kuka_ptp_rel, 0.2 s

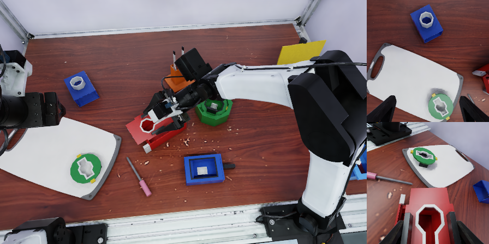R joints 34 117 74 -18 -57 -80, 282 68 86, -26 84 -47, 82 45 35, 63. L joints 1 65 64 -61 1 0, 272 308 195, 47 0 -88, 1 -100 0, 85. Camera 10 11 617, 44 -5 -90, -9 -100 0

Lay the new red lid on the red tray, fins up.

R: PTP_REL {A1 0.07, A2 0.30, A3 -0.67, A4 0.30, A5 0.25, A6 0.40}
R: GRIP(52.2)
L: PTP_REL {A1 0.00, A2 0.00, A3 0.00, A4 0.09, A5 0.00, A6 0.00}
L: GRIP(85.6)
